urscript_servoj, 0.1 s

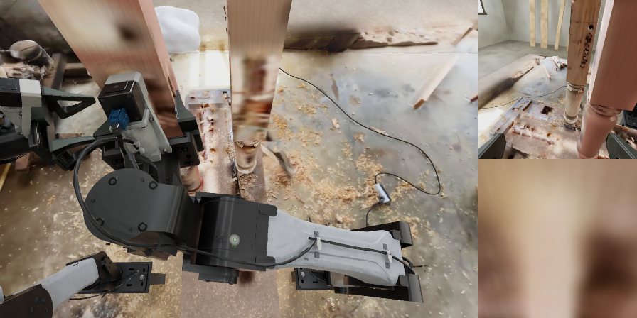R joints 84 101 120 -20 73 -1, 206 71 442, 98 17 0, 17 -98 2, 71. L joints 18 71 87 -71 81 54, 252 215 336, 38 -91 -13, -92 -39 0, 92. Camera -14 -44 728, 43 -1 -90, -1 -100 0
servoj([1.4586, 1.7604, 2.1022, -0.3480, 1.2813, -0.0110]) # right
rq_move(60) # right
servoj([0.3100, 1.2416, 1.5220, -1.2377, 1.4121, 0.9507]) # left
rq_move(2) # left

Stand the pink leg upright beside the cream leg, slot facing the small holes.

servoj([1.4188, 1.7306, 2.0176, -0.2751, 1.2662, -0.0030]) # right
rq_move(101) # right
servoj([0.3142, 1.2527, 1.5193, -1.2293, 1.4371, 0.9390]) # left
rq_move(0) # left
